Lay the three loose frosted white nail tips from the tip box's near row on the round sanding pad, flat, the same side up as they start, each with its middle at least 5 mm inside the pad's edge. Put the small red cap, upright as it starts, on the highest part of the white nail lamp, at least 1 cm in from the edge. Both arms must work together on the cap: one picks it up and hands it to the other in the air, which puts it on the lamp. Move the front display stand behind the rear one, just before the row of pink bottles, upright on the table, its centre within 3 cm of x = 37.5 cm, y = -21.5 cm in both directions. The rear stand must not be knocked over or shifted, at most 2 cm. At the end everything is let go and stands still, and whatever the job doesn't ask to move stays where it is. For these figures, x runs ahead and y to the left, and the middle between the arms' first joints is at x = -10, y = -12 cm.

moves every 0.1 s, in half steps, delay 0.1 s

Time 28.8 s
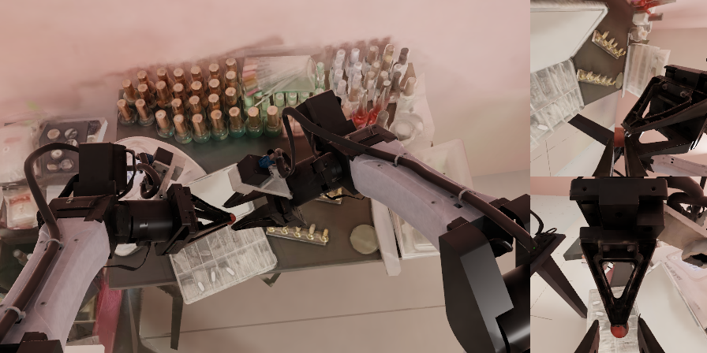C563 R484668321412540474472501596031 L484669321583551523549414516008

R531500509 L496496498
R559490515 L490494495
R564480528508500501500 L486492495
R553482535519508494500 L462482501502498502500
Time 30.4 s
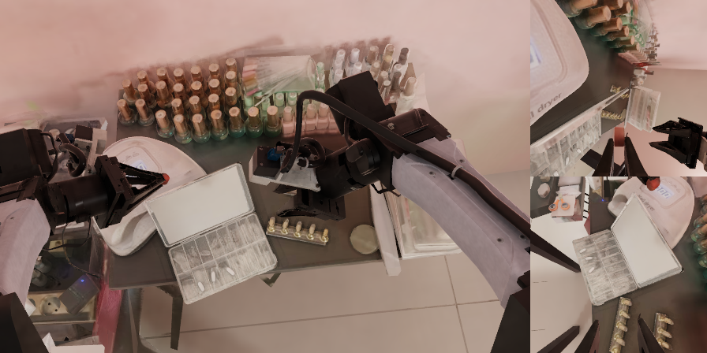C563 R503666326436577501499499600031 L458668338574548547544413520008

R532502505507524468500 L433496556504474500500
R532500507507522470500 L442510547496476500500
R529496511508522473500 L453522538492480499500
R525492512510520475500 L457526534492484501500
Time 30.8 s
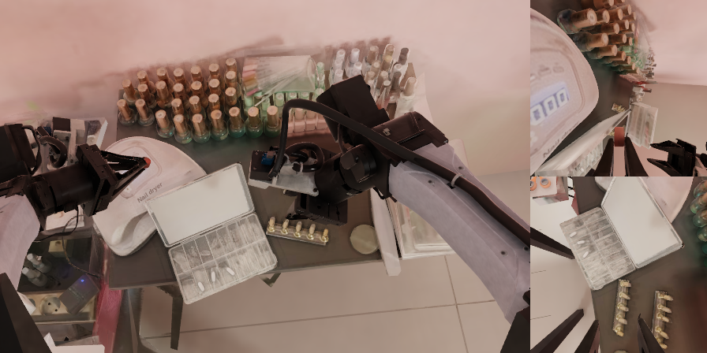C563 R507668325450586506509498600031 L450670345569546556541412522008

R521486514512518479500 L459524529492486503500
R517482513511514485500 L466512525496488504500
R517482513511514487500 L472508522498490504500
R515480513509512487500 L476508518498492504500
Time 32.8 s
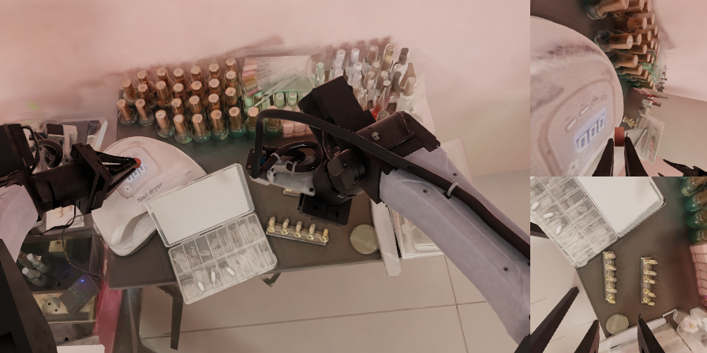C563 R513667327474595519523487596031 L444678349564551557540414533008

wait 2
L498506498498500500500
L496512496
L495514494496500500500
L497516494
L501518494494502499500
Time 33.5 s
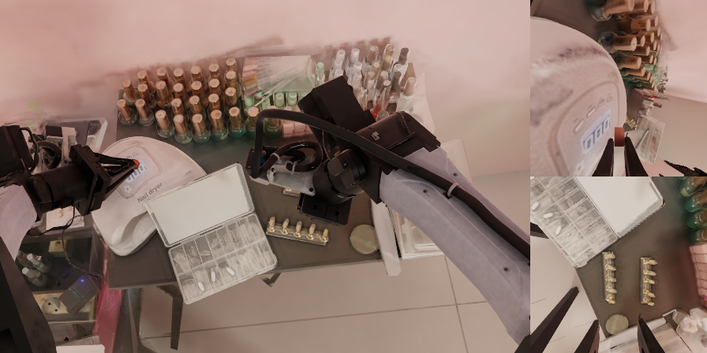C563 R513667328474595519523487596031 L443680349564552556539415534008

L502514496
L500510496
L500506498
hold
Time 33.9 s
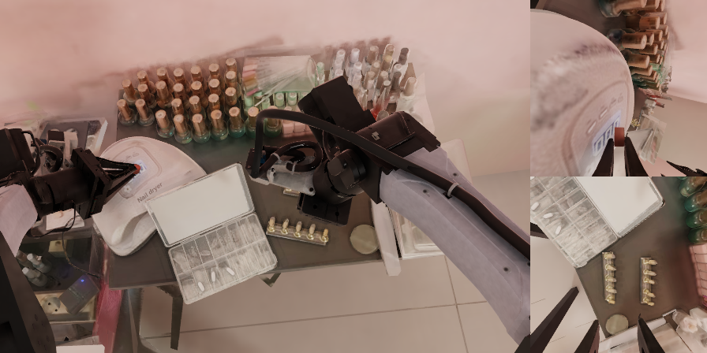C563 R513667328474595519523487596031 L443682348565553555539415536008

hold
hold
hold
L500502498500500502505
L500502498500500502505
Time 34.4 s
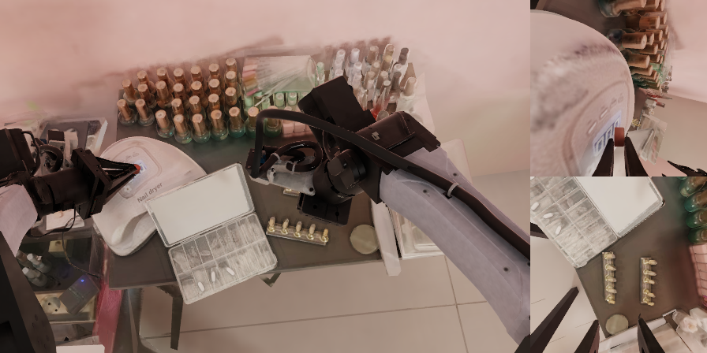C563 R513667328474595519523487596031 L443682348565553555539415536009

hold
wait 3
L500500496
L499498494
L495496492
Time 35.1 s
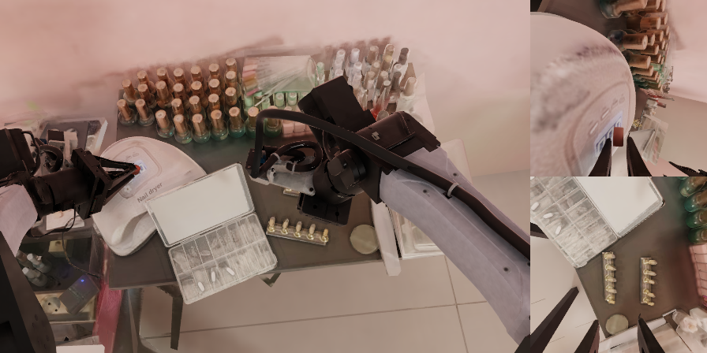C563 R513667328474595519523487596031 L443682348564554555540416536012

L491496489
L485492487
L483490485
L478476480
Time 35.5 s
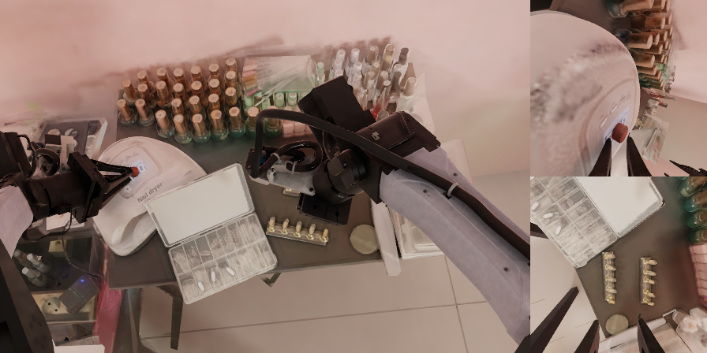C563 R513667328474595519523487596031 L441683347564555554540416538012

L472466474
L460440470506502503500
L454414470510502505500
L455380482517502508500
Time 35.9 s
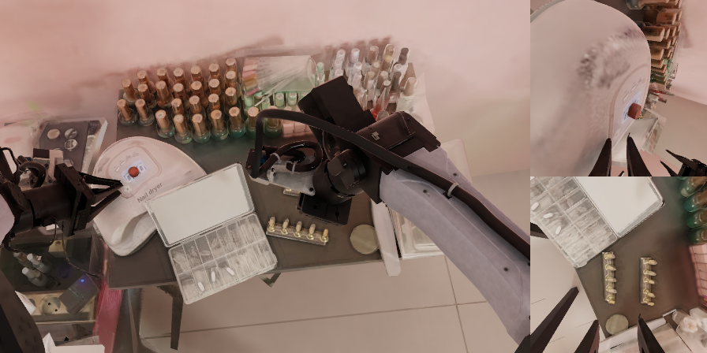C563 R513667328474595519523487596031 L437682340566556550535418545012

L461358491525504510500
L478384502525506510500
L489424507523506508500
L502456504516504503500
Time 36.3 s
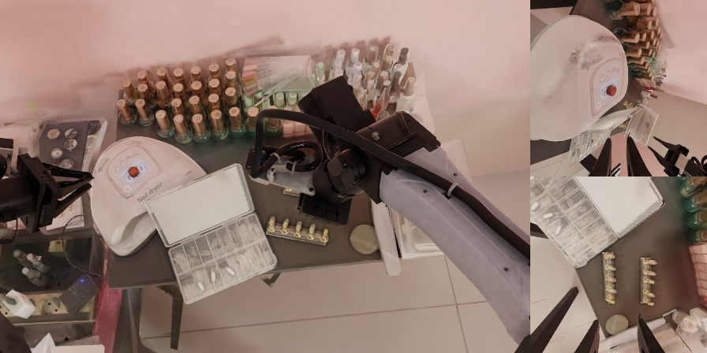C563 R513667328474595519523487596031 L431668338565556552538417541012

L504466502512502501500
L504466502510502501500
L504466502510502501500
L502468502510500501500
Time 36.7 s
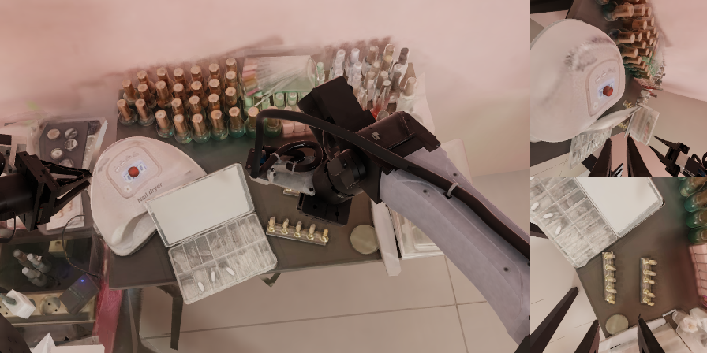C563 R513667328474595519523487596031 L431667338565555552539417539012

L502472502508500501500
L500482502
L498496502
hold
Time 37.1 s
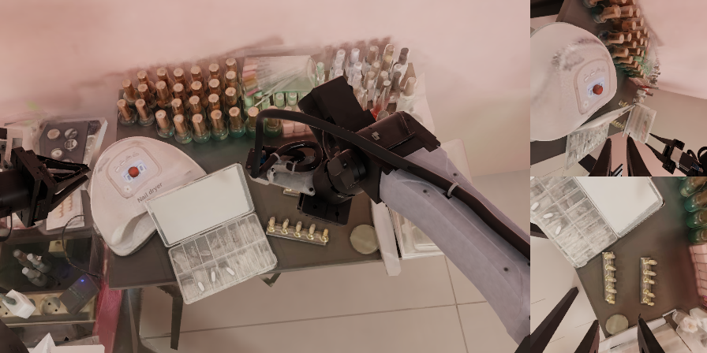C563 R513667328474595519523487596031 L431663338565553555540415535012

L498504500
L498504500
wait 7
R498530500496500498500
R496560502492500495500
R498572496489500493500
R501596486481500488500
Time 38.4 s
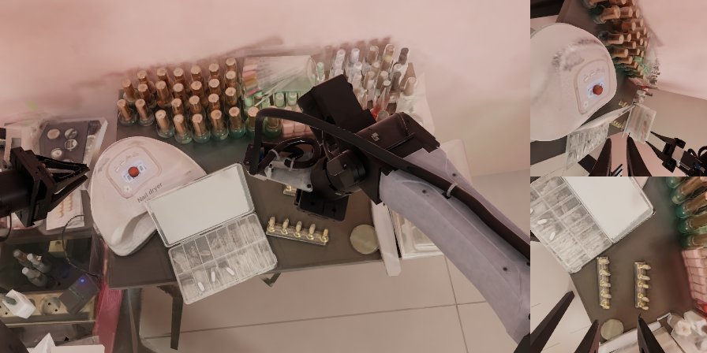C563 R512667330472593522523484596031 L431663338565553555539415535012

R501602484481500488500
R501600484481500488500
R506590482481500488500
R506576482483500490500
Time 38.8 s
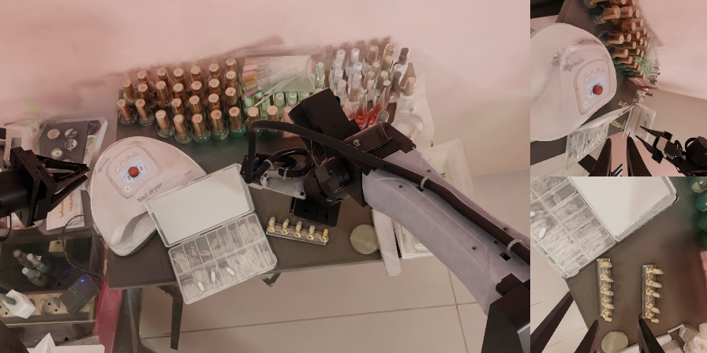C563 R511677330474595518522488597031 L431663338565553555539415535012

R506568482485500491500
R506562482487500491500
R506562480487500491500
R508560481485500491500
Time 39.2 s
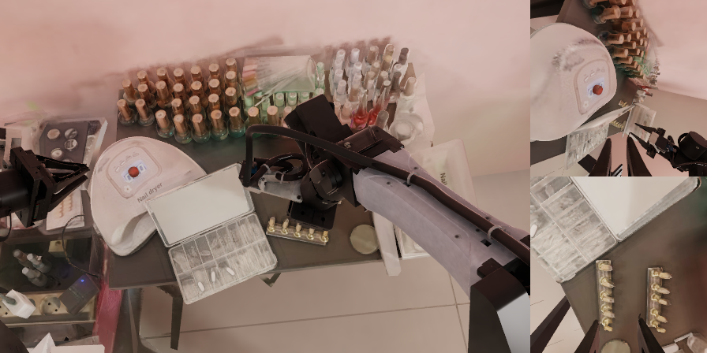C563 R511682331475596516522489597031 L431663338565553555539415536012

R508560481485500491500
R508560481487500491500
R508556481487500491500
R508550479487500491500
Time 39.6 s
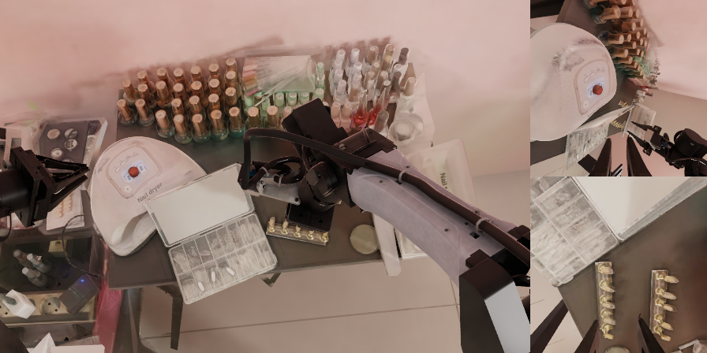C563 R510685331476596515522490597031 L431663338565553555539415536012

R508546479489500491500
R508542481489500493500
R510540481489500493500
R512540481489500493500
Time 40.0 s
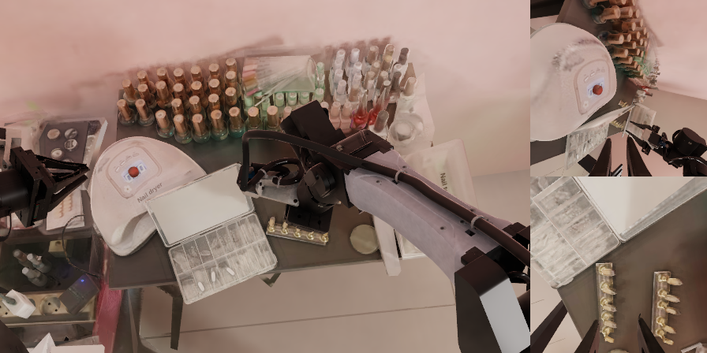C563 R510686331476596514522491597031 L431663338565553555539415536012

R512540481489502493500
R510534483491500493500
R505518490494500496500
R502506496
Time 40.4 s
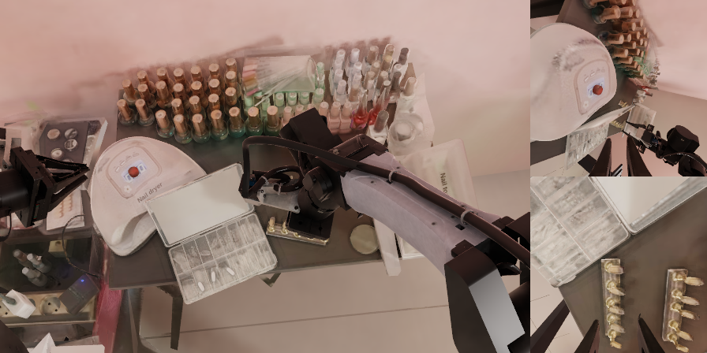C563 R511691329479597510522495598031 L431663338565553555539415536012

hold
hold
R500518496496500496500
R502532496494500496500
R502538496492500495500
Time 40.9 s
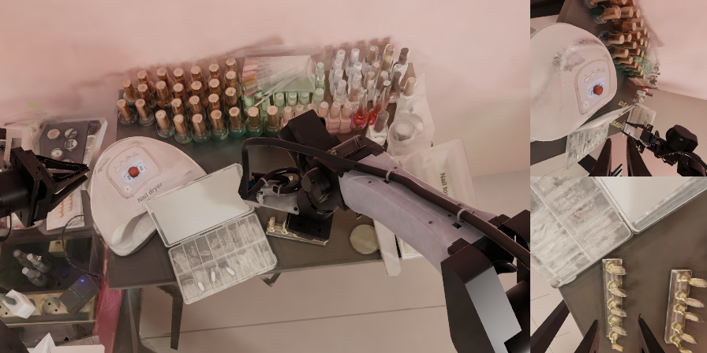C563 R511693328480598509521496598031 L431663338565553555539415536012

R502530498494500496500
R502520500
R500516502500500498500
R500516502498500498500
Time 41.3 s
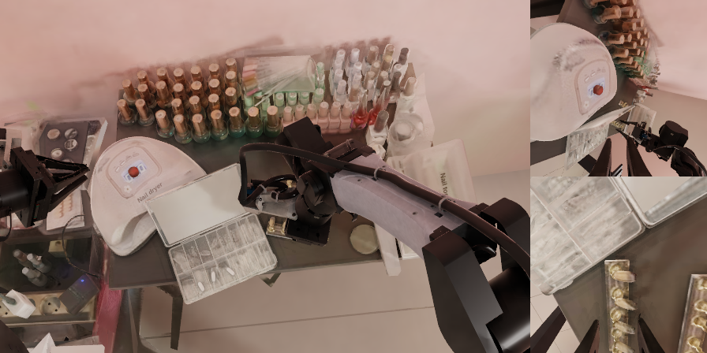C563 R511698327482598505521499598031 L431663338565553555539415536012

R502516500
R502516502
R500514504498502498500
R502512502
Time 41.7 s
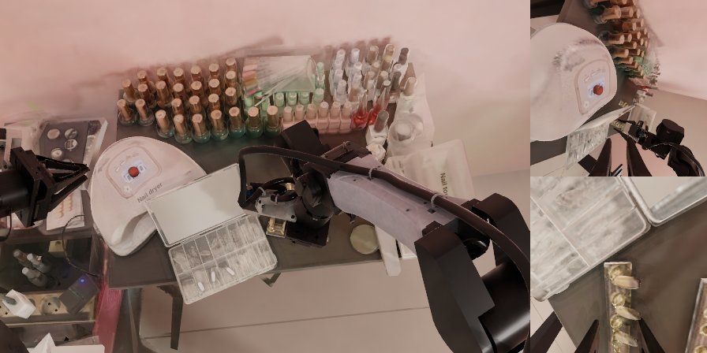C563 R512700327483598503521500598031 L431663338565553555539415536012

R502508502
R500500504
R499496506
R499496506
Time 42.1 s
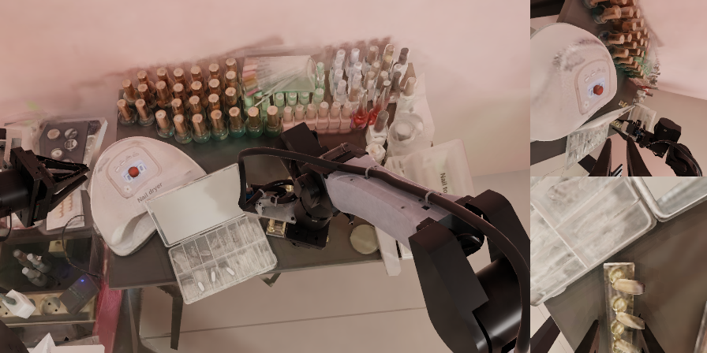C563 R512702327484599502522501598031 L431663338565553555539415536012

R499496506
R497496506
R497496506
R497496506
R497496506
R498496504
R498496504
R498496504
R498496504
R498498502502500500483
R500500498502500500483
R500502498500498500492
R500502496500498500494
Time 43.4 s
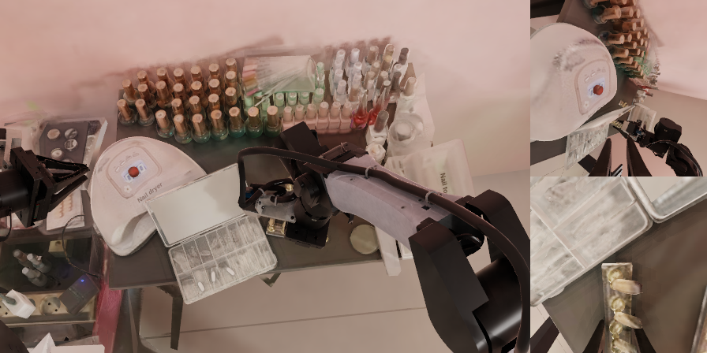C563 R512702327484599503522500598022 L431663338565553555539415536012

R500502496500498500494
R500502496500500500494
R500502496500500500504
hold
R500502496
R502502496
R502502496
R502502496
R502502496
R502502496
R502502496
R502502496
R502502496
R500496496500500502500
R500490498502500502500
R498476502506500504500
